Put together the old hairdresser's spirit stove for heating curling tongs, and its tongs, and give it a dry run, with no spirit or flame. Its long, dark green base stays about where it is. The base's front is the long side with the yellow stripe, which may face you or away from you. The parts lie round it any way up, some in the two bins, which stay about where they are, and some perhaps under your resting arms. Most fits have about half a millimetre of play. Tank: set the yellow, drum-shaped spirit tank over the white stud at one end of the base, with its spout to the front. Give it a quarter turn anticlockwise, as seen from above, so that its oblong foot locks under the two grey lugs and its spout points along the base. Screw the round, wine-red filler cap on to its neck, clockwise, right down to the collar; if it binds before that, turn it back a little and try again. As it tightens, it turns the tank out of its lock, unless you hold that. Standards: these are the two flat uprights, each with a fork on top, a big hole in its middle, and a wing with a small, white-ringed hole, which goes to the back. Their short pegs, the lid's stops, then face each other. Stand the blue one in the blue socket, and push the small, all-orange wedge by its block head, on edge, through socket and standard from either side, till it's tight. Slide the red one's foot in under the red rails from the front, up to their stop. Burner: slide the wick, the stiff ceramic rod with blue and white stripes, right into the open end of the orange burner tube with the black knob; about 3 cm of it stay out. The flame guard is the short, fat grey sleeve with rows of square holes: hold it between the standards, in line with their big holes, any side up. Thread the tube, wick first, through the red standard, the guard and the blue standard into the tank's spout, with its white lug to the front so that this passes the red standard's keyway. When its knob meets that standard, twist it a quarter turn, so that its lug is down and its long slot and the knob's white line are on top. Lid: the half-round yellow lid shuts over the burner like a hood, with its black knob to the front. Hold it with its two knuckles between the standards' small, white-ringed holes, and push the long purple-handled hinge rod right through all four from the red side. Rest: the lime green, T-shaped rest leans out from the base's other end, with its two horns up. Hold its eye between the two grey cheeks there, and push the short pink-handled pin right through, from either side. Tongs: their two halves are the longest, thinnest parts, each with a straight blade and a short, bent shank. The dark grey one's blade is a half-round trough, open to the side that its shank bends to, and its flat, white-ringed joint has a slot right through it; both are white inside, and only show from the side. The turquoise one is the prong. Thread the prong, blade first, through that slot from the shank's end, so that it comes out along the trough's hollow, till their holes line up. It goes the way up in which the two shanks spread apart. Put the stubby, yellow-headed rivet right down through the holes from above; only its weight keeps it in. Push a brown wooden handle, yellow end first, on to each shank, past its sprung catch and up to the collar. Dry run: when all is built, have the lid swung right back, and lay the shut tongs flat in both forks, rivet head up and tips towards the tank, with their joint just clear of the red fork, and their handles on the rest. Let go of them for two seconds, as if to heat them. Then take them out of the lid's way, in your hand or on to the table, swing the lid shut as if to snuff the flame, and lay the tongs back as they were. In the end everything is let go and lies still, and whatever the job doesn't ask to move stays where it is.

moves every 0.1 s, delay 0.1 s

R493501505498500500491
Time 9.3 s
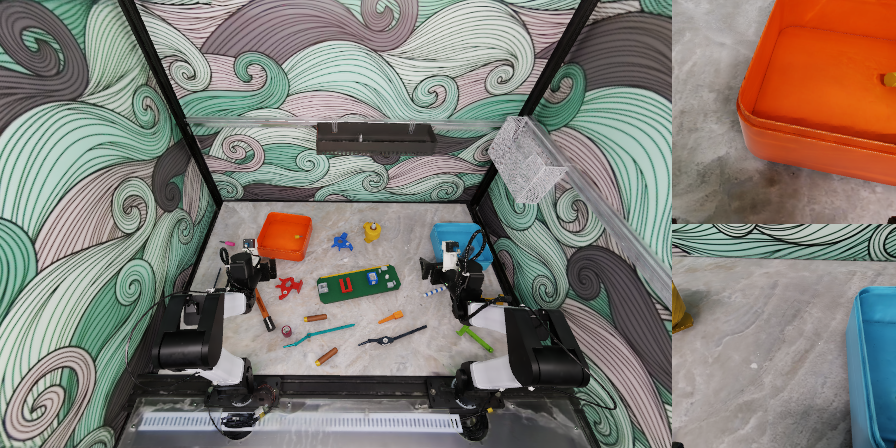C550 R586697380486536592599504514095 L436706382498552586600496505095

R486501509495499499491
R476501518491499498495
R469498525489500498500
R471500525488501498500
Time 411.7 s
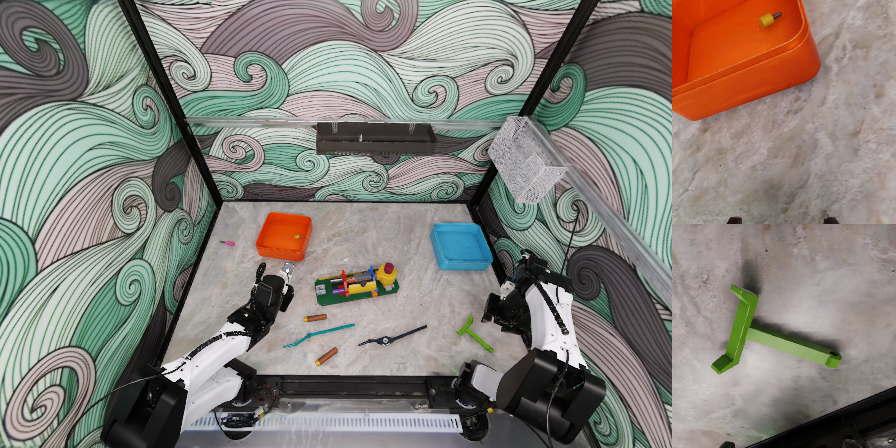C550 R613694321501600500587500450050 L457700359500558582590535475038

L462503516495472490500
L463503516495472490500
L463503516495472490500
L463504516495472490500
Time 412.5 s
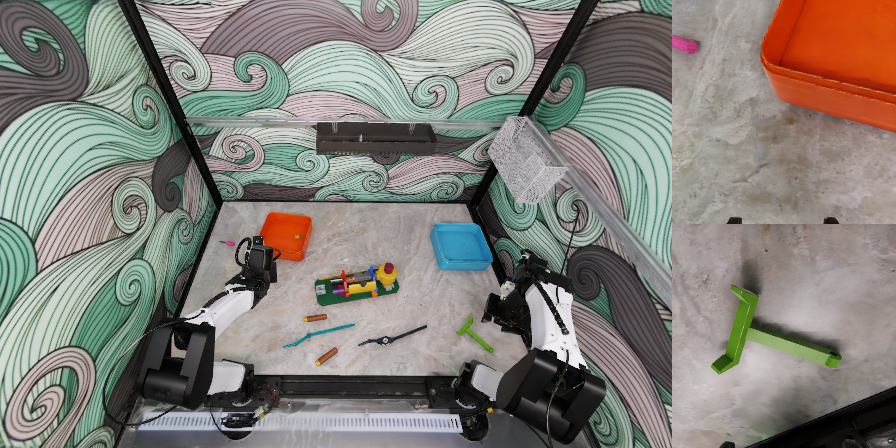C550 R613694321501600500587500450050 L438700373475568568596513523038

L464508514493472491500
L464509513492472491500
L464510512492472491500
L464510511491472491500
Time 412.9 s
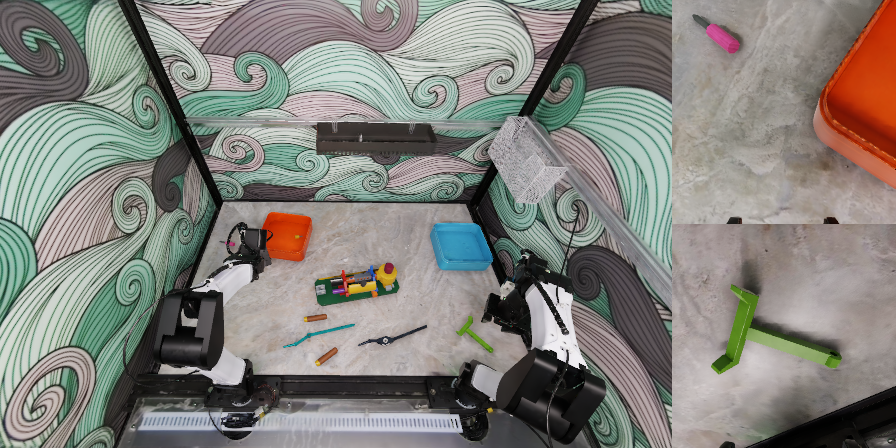C550 R613694321501600500587500450050 L429701382466574558589504546038

L465512510491472491500
L465512510490472491500
L466513510489472490500
L467514509489472490500
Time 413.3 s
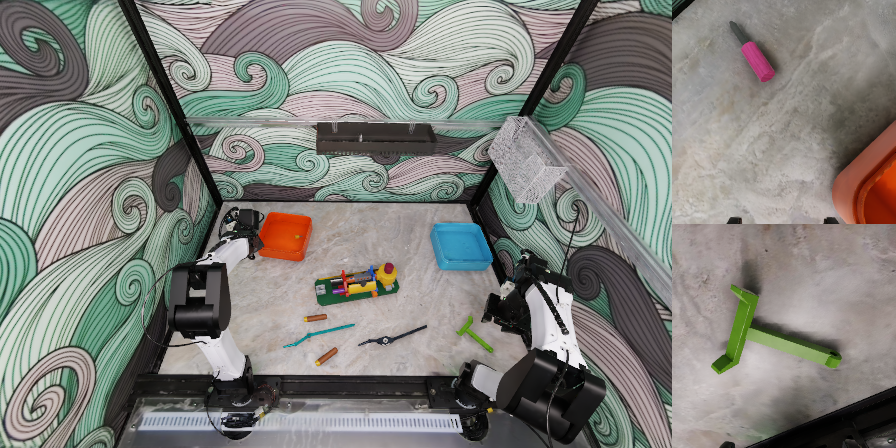C550 R613694321501600500587500450050 L419701392462580546574497567038

L469515509488472490500
L473517506488474490500
L481517498488480492500
L485517493488483493500
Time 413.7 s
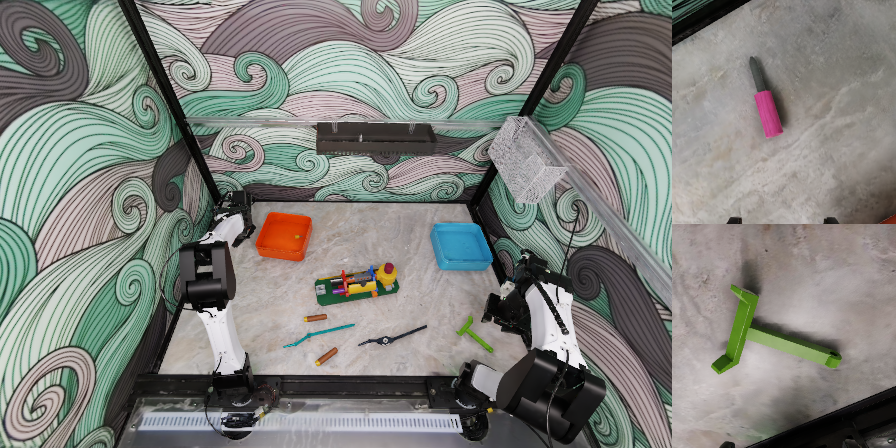C550 R613694321501600500587500450050 L410702404460585533554493584038

L488515490488486493500
L488513494490487494500
L489514492490488495500
L490514489490490496500
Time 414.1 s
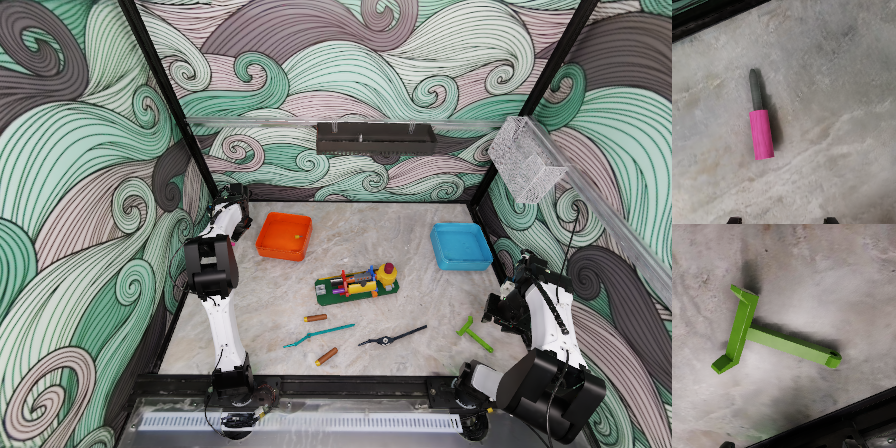C550 R613694321501600500587500450050 L407703408462589526543493590038

L493514486490493497500
L493513486490494497500
L492512487491494497500
L491512490491494497500
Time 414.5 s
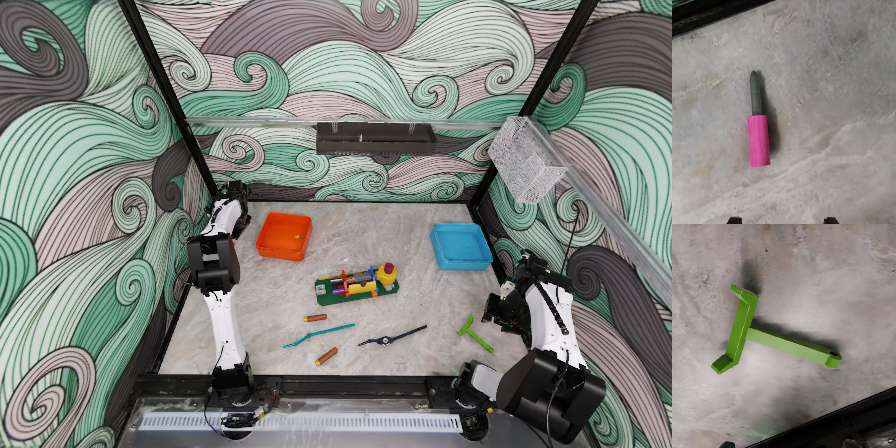C550 R613694321501600500587500450050 L406704410463590522538493592038

L491512490491493497500
L493513488491494498500
L495512484491496499500
L496512481491497499500
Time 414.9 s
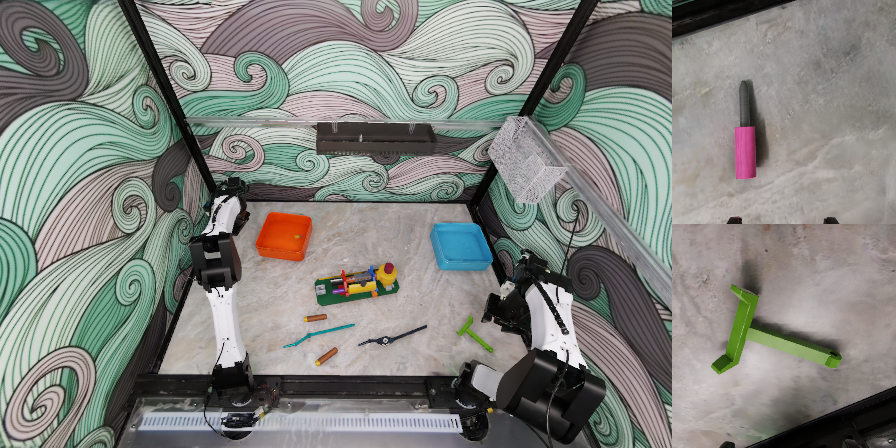C550 R613694321501600500587500450050 L405705413464591520534493594038

L495511482492498499500
L495510484492498499500
L495510484492498499500
L495510486493498500500
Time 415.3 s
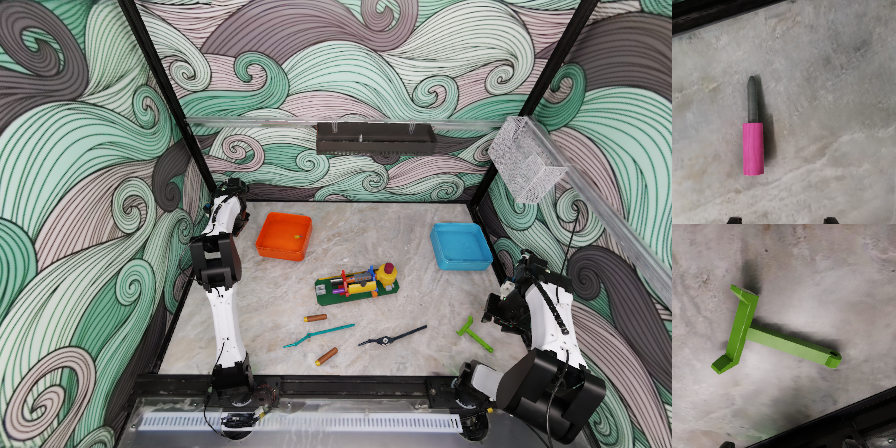C550 R613694321501600500587500450050 L405705411464592517533495594038

L496507490495499500500
L498504495
L499502497
L500502499
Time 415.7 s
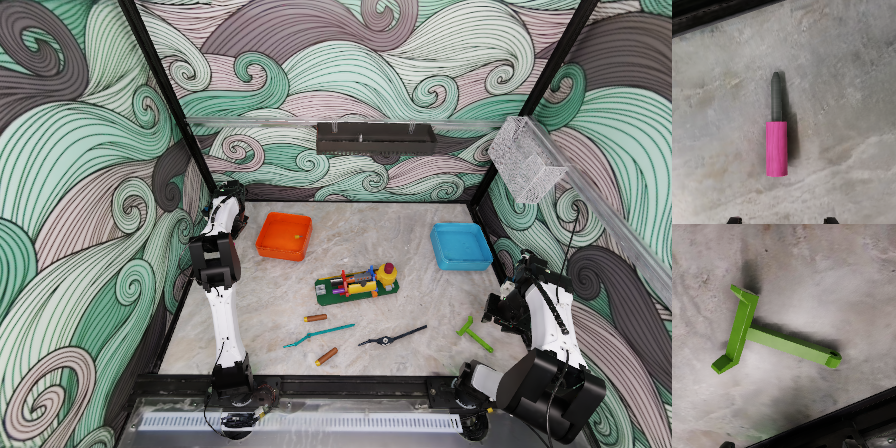C550 R613694321501600500587500450050 L404707408465593512532499595038

hold
hold
hold
hold
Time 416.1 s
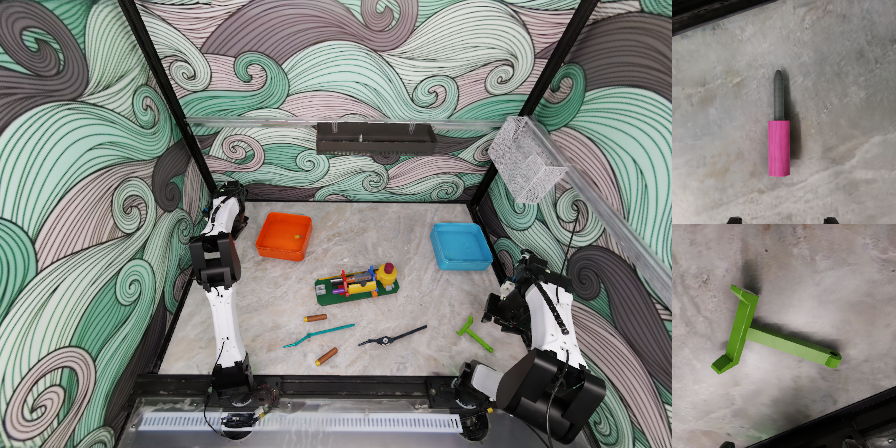C550 R613694321501600500587500450050 L404707408465593512532500595038

hold
L500503499
L500506498499502501500
L498512499
L496513502
L492518505
L489521506
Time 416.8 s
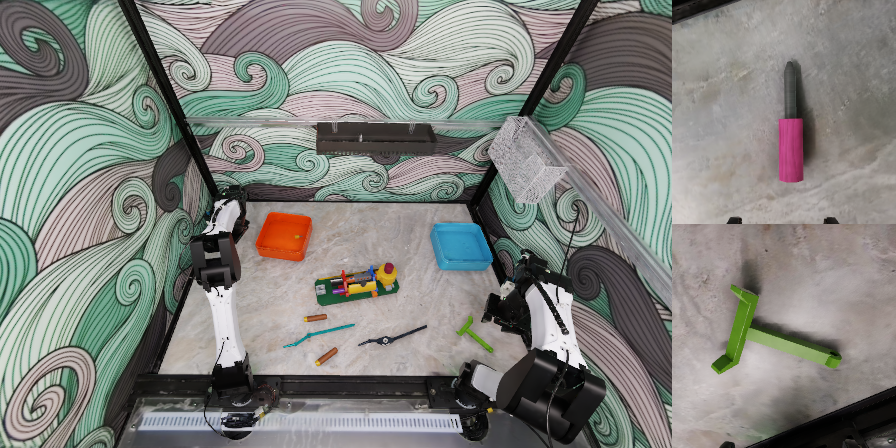C550 R613694321501600500587500450050 L404712406465593509532503595038

L490517506
L490516507
L492513508
L494510507
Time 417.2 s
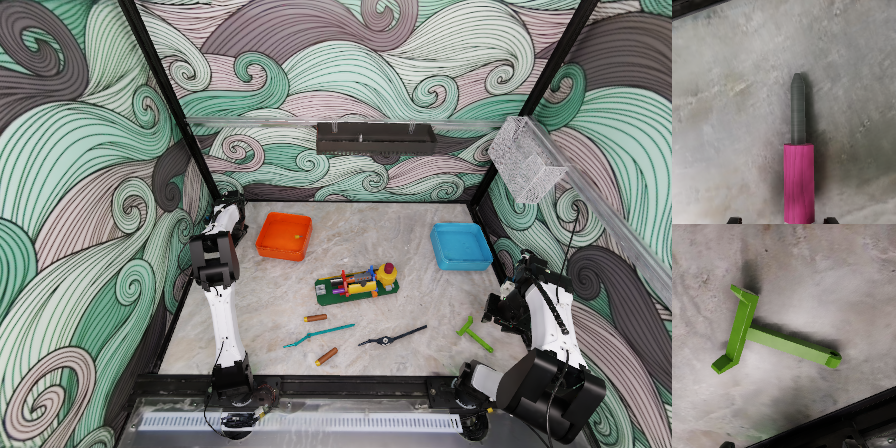C550 R613694321501600500587500450050 L402718407464593509532502595038

L494510506
L495510505
L496509504
L496507503
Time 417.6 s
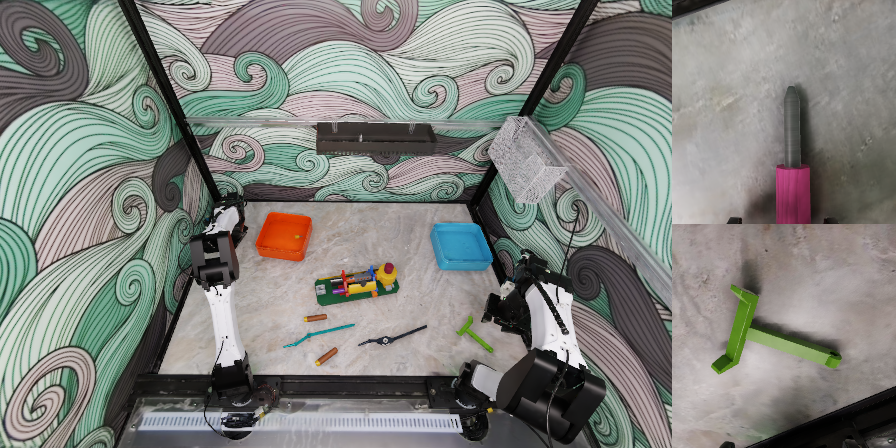C550 R613694321501600500587500450050 L400721408464593510532502595038

L497505503
L497502504501500500500
L497499504501499500500
L497498504
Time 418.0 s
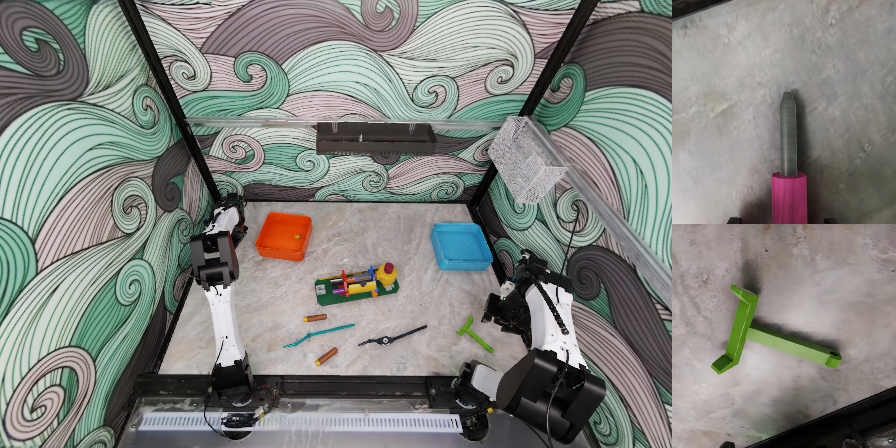C550 R613694321501600500587500450050 L400722408464593511532501595038

L497499503
L498499502
L498499501
L498499502
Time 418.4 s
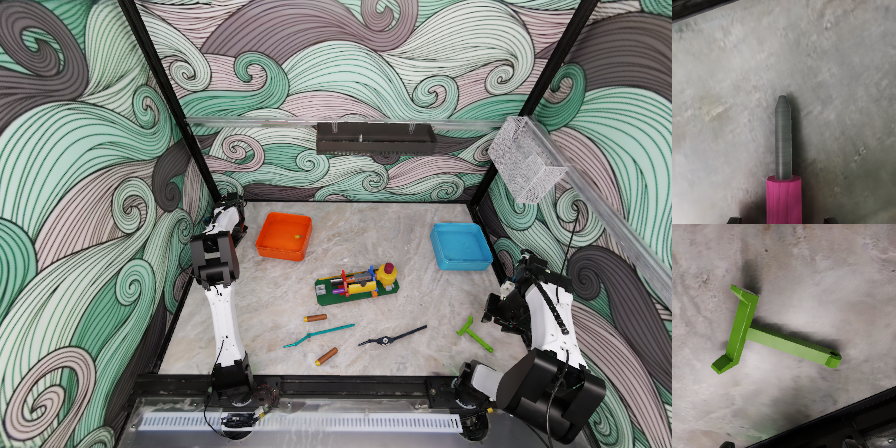C550 R613694321501600500587500450050 L400722409464592511532501595038

L498499501
L498499501
L499499501
hold
hold
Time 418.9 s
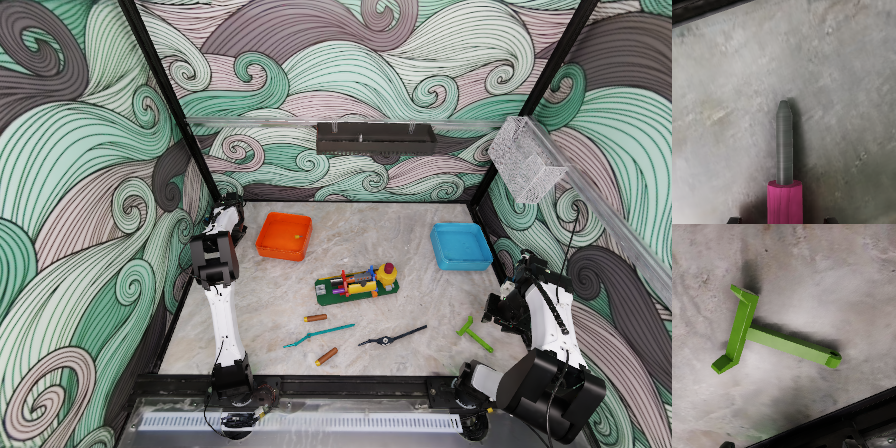C550 R613694321501600500587500450050 L399722409464592511532501595038

hold
hold
L500499501501500500462
L500499501501500500462
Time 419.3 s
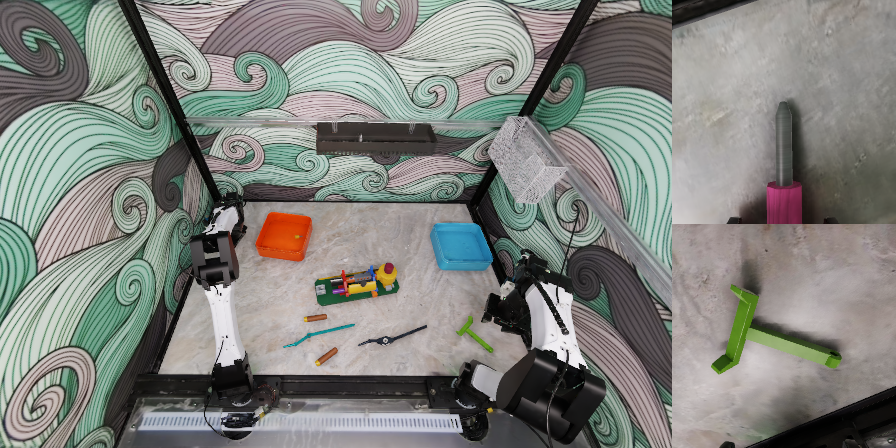C550 R613694321501600500587500450050 L399722409464592511531501595027

L500499501501500500485
L500499501501500500488
L500499501501500500488
L500499501501500500488
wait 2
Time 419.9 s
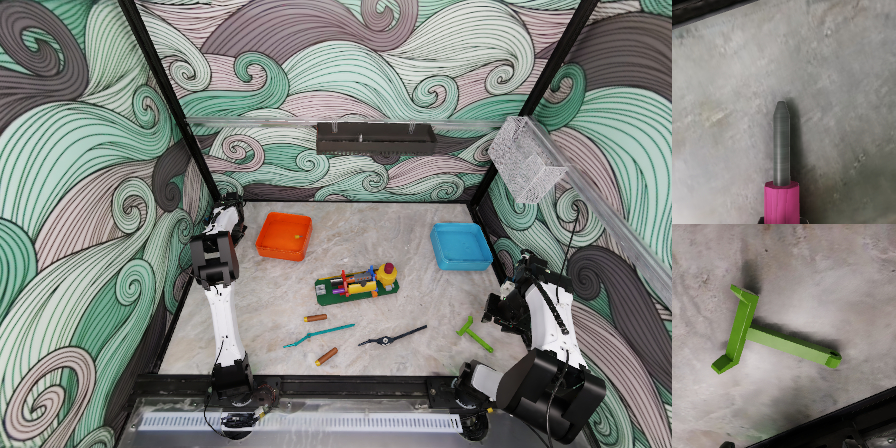C550 R613694321501600500587500450050 L399722409464592511531501595013

hold
hold
hold
hold
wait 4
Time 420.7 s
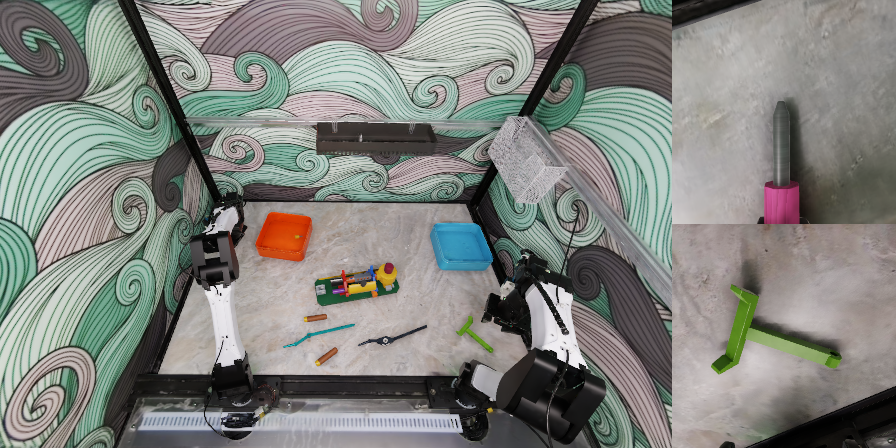C550 R613694321501600500587500450050 L399722409463592512531500595013

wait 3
L501496499
L502492499
L507484494500501500490
L511475489499502500490
L520472479500503500490
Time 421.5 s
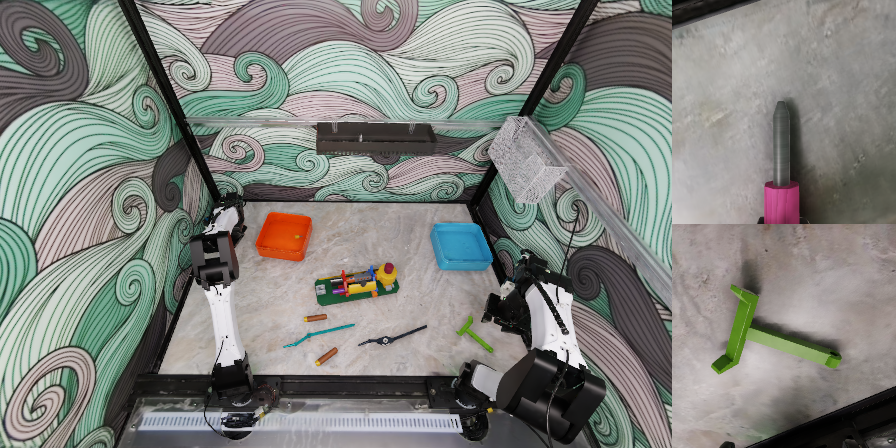C550 R613694321501600500587500450050 L399721408464592511531501595013

L526469475502504500490
L528471479503505500490
L531476484505506501490
L531483485506506501490
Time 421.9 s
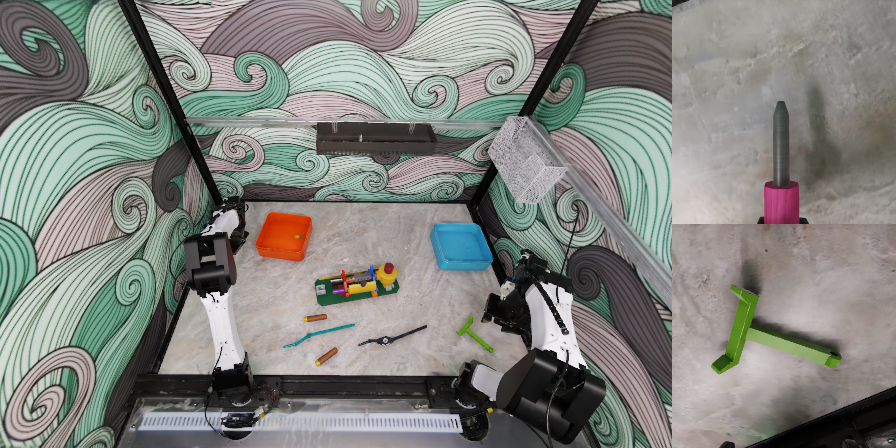C550 R613694321501600500587500450050 L405716397464593508534504594013

L532489479505506500490
L532489479505506500490
L532488481506505500490
L532489482506505500490
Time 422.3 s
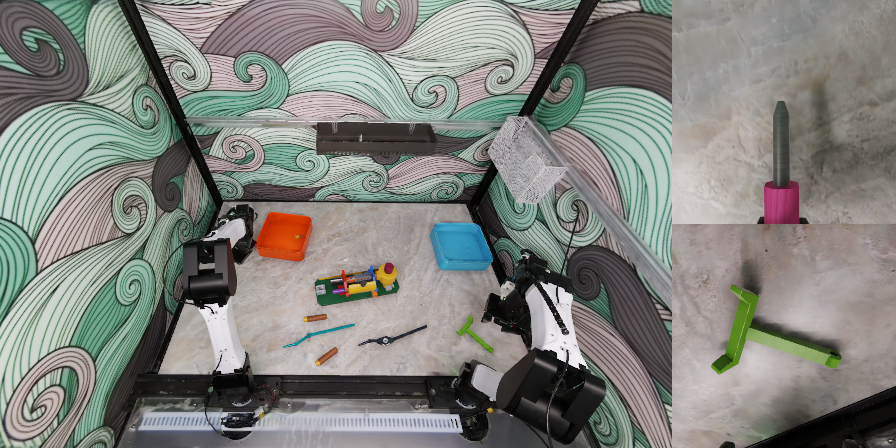C550 R613694321501600500587500450050 L414715386465593510539505592013

L533492481506505500490
L533495480505505500490
L531496479505505500490
L530499481505505500490
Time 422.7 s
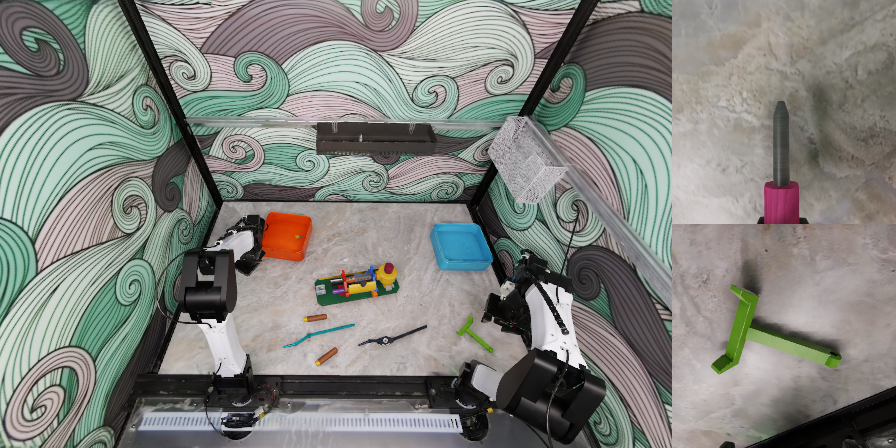C550 R613694321501600500587500450050 L424715376466593513544504590013

L526500483505504500490
L523500487504503501490
L517499494504502501490
L513501498504502501490
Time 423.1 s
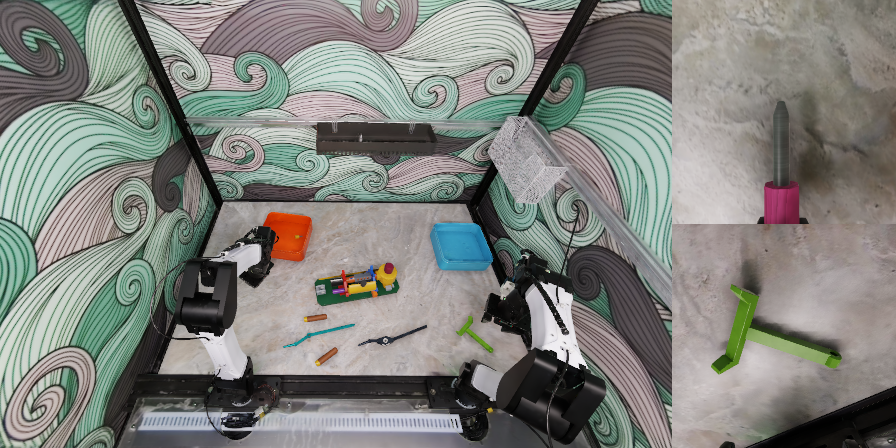C550 R613694321501600500587500450050 L432717368467593515548503588013

L510502499504502501490
L509503499503502501490
L508500501503502501490
L506500505504501501490
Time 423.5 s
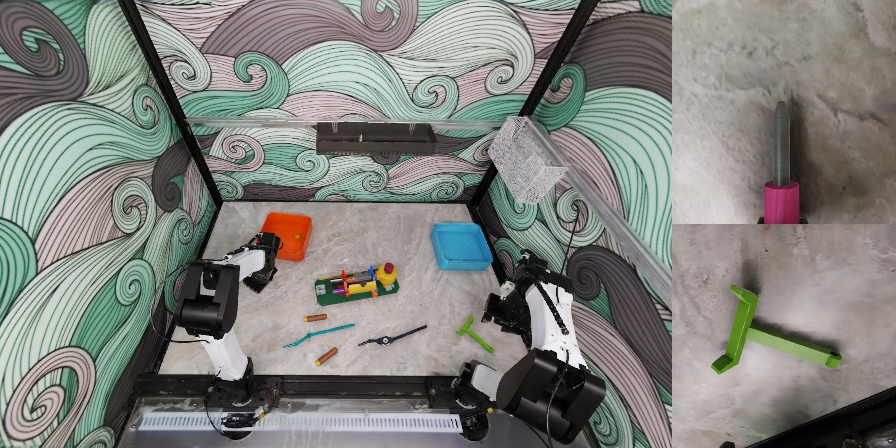C550 R613694321501600500587500450050 L434720365468593515549502587013

L504501506504501501490
L503501506503501501490
L503501506503501502490
L503502506
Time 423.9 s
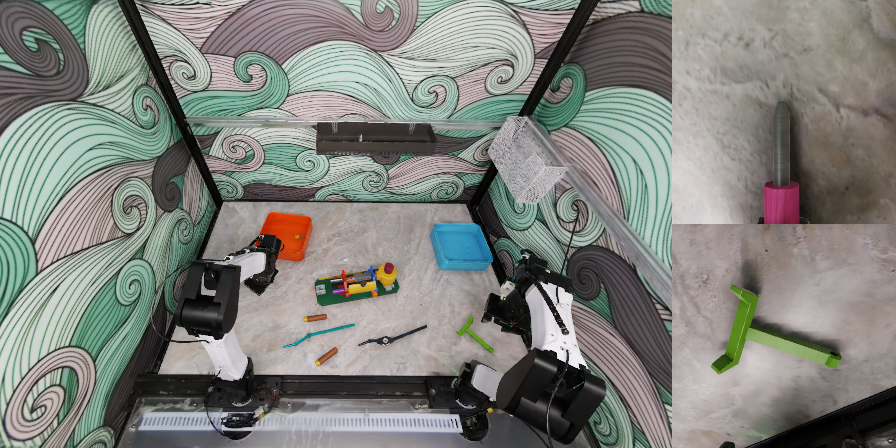C550 R613694321501600500587500450050 L435721365468593517549501587013

L503503505
L504503504
L504503504
L504503504
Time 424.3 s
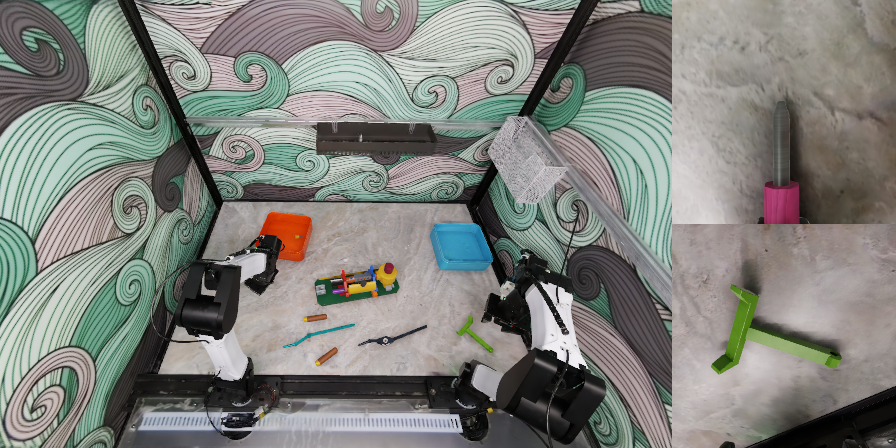C550 R613694321501600500587500450050 L435721365467593518548500587013

L504503504
L504503503
L503503502
L502503501
